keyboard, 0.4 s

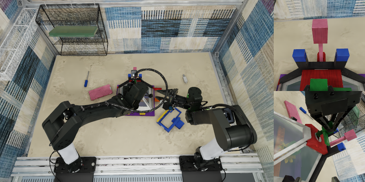R 100 747 420, -89 13 44, 16 -80 57, 33. L -27 729 481, 2 43 90, 100 3 -4, 17. Camera 898, -2 86 51, 100 2 0

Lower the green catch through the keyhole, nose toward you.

L> a1 f9 w1 x17
